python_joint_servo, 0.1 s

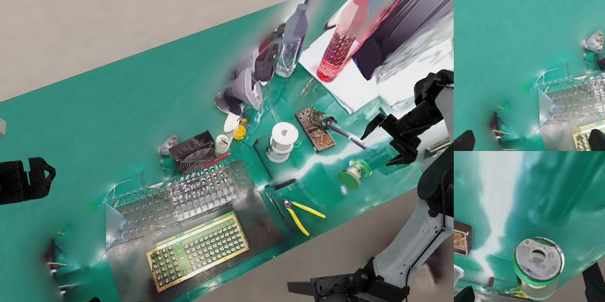R joints -27 125 106 -85 -14 24, 343 -439 95, -10 33 -94, -80 -58 -12, 93. L joints 14 75 96 -83 6 11, 271 360 320, 48 1 -88, 3 -100 1, 94. Camera 56 9 817, 41 -4 -91, -11 -99 0
right.servo_j([-0.472, 2.182, 1.844, -1.480, -0.246, 0.418])
right.gripper.move(0.093)
left.servo_j([0.246, 1.316, 1.672, -1.442, 0.111, 0.187])
left.gripper.move(0.094)

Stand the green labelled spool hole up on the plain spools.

right.servo_j([-0.466, 2.251, 1.803, -1.494, -0.248, 0.423])
right.gripper.move(0.095)
left.gripper.move(0.095)
